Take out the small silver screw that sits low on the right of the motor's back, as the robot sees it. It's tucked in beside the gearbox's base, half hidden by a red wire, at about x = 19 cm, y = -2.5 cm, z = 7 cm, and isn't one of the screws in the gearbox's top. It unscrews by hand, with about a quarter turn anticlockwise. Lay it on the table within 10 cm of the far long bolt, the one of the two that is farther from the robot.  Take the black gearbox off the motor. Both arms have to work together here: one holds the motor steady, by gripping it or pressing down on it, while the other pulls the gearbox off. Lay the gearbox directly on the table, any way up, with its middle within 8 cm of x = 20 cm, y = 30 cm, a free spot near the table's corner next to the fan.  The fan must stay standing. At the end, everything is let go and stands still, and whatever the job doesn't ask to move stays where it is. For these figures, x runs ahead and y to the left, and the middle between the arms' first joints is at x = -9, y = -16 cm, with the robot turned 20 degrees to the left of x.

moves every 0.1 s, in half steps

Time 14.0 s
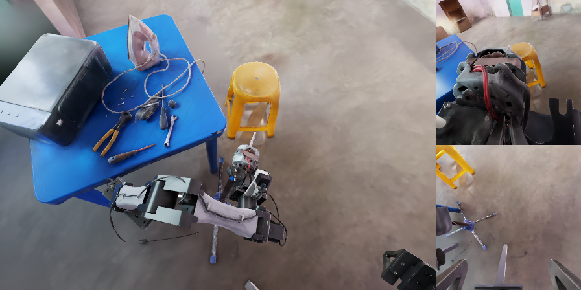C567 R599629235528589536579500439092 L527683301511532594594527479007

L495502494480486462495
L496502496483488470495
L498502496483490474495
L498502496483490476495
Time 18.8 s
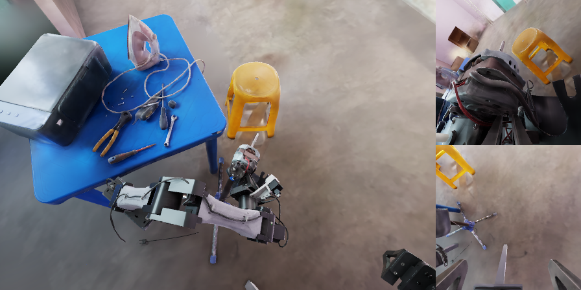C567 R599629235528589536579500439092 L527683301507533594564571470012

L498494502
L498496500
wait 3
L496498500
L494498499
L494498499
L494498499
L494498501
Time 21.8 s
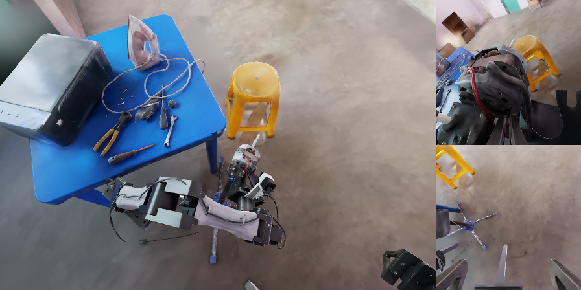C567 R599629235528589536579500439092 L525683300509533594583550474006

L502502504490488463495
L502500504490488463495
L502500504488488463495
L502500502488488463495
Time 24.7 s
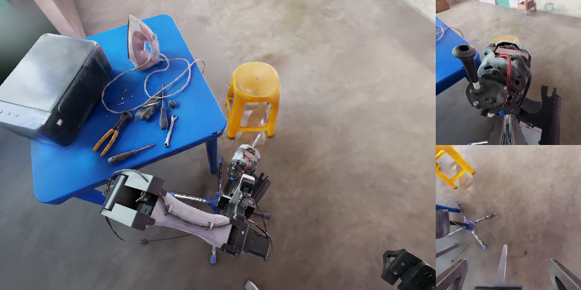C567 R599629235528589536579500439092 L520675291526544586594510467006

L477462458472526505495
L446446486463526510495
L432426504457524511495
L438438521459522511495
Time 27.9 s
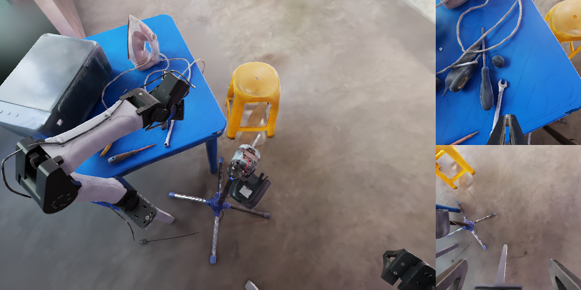C567 R599629235528589536579500439092 L462665355496582558600506499006

L504506572507498487495
L489510586509492489495
L502506572509496489495
L502506572511498489495
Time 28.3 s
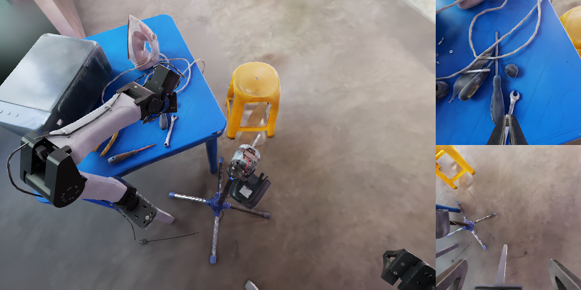C567 R599629235528589536579500439092 L454668363491582557600506507006

L496506575511496489495
L479512587511492489495
L494510573509496491495
L494508575511498489495
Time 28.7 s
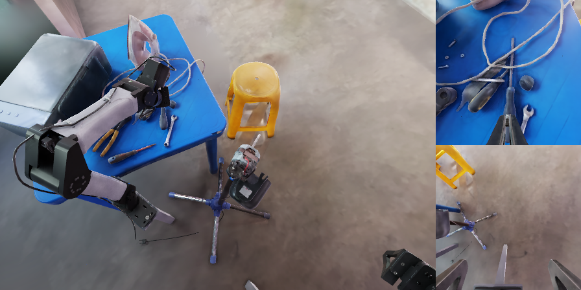C567 R599629235528589536579500439092 L446671369486582556599506516006

L491506580513496489495
L476508589515492488495
L489502580515496490495
L491498583517498490495
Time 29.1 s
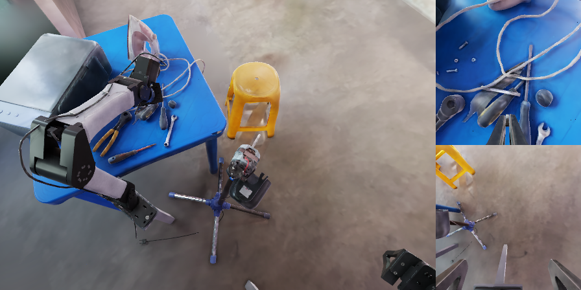C567 R599629235528589536579500439092 L437675375481582554597506524006

L488496590517496490495
L473502600517492490495
L486500588517496492495
L485500586517496492495
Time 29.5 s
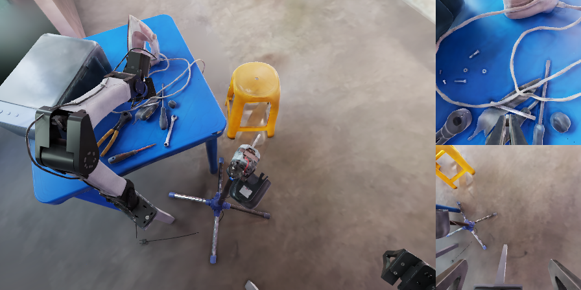C567 R599629235528589536579500439092 L429678381477582552594506532006

L482500591517496492495
L467504602517492492495
L478502589517494492495
L481510587517496494495
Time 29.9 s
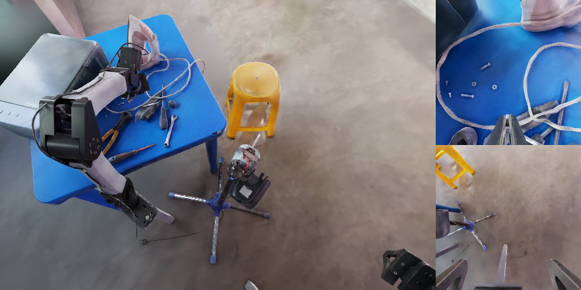C567 R599629235528589536579500439092 L420680388473582551591506540006

L482516589517496494495
L480518591517494494495
L479524585517496494495
L489522578517500494495
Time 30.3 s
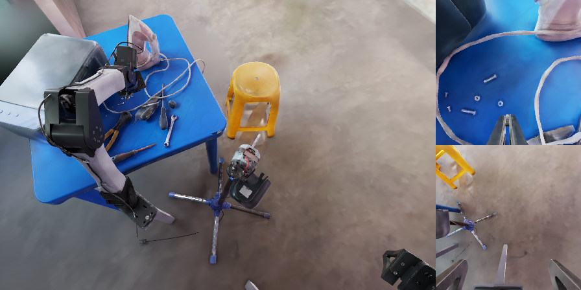C567 R599629235528589536579500439092 L413685393469582549589506546006

L494520575517502494495
L500514574517504494495
L506512570518504496495
L509510567518506496495
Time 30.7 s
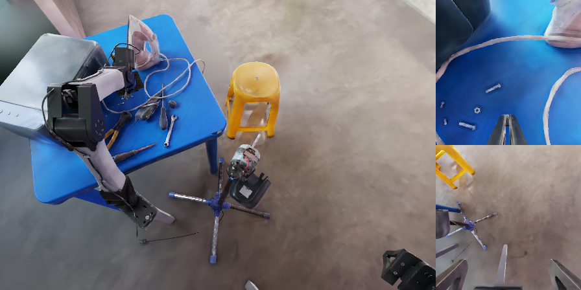C567 R599629235528589536579500439092 L410689396468581549587505548006

L511510563518506496495
L509508561516504496495
L507508562515504494495
L507508560515504494495
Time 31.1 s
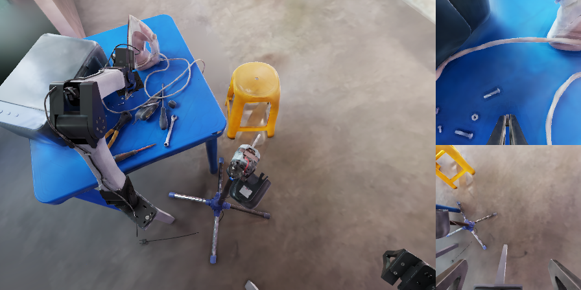C567 R599629235528589536579500439092 L409691398468581549587505549006

L508510557515504494495
L512506555516506496495
L518504554516508496495
L518500552515508494495
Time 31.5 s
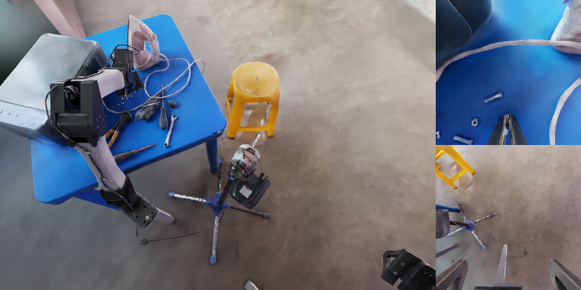C567 R599629235528589536579500439092 L408692399467581549587505550006

L518500550515508494495
L520502550513508494495
L519502548513508494495
L517500542512506497495
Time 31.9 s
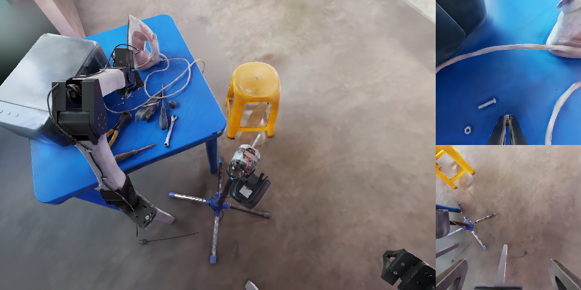C567 R599629235528589536579500439092 L408693401469580551587503549006

L514494533512504497495
L511490523510504499495
L508492513506502499495
L505496506
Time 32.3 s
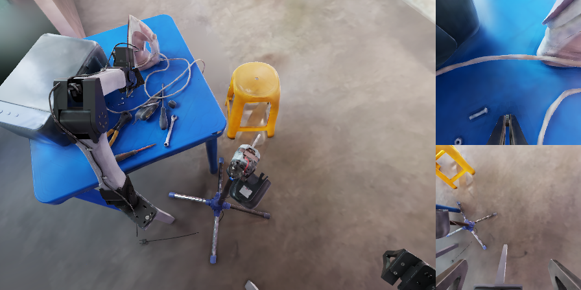C567 R599629235528589536579500439092 L409692405470578555588500548006

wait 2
L502504496
L502504496
L502504496
L502504496
L502504496
L500504496
L500504496
L498504496
L498502496
L498502496
L498502496
L498502496
L498514496
L498524496
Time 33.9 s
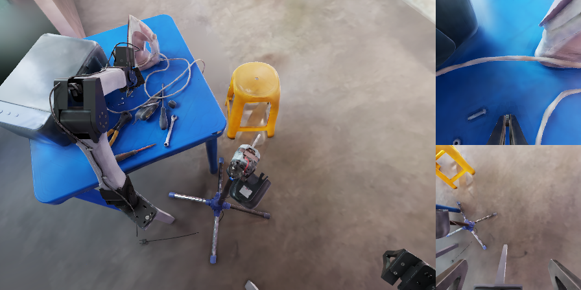C567 R599629235528589536579500439092 L409692405471578555588500547006

L498532496
L498526498
L498522498
L498520498
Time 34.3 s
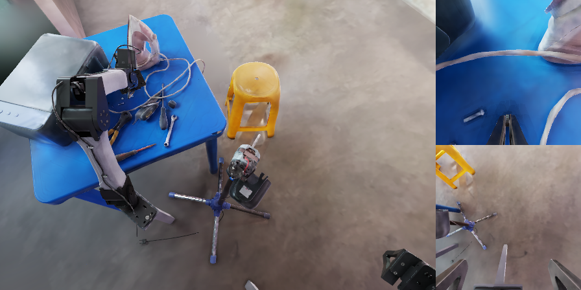C567 R599629235528589536579500439092 L409695405471579554588500547006

L498522498
L498526498
L500526498
L498522498
